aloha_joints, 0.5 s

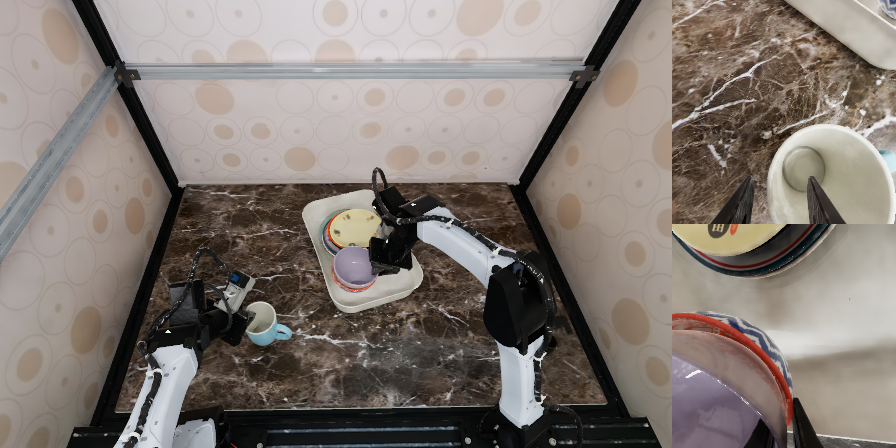R joints 31 119 102 -64 -15 35, 359 -48 110, 1 30 -95, -6 -95 -30, 13. L joints 8 55 30 -29 26 29, 254 263 106, 58 -37 -73, -50 -86 4, 37. Camera -116 67 894, 62 -2 -78, -2 -100 1
[0.139, 0.960, 0.516, -0.505, 0.451, 0.503, 0.40, 0.548, 2.074, 1.788, -1.119, -0.257, 0.602, 0.14]

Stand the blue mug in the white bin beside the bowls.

[0.139, 0.990, 0.449, -0.362, 0.452, 0.504, 0.00, 0.549, 2.101, 1.632, -0.931, -0.253, 0.603, 0.00]
